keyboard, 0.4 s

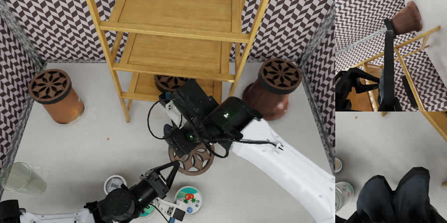R 29 600 280, -29 91 31, 74 1 67, 73. L 11 642 209, 73 4 68, -31 91 29, 9. Camera 830, -1 86 51, 100 1 0

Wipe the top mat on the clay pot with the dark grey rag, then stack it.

R> d33 f21 s36 x41 L> a3 r3 w2 x9
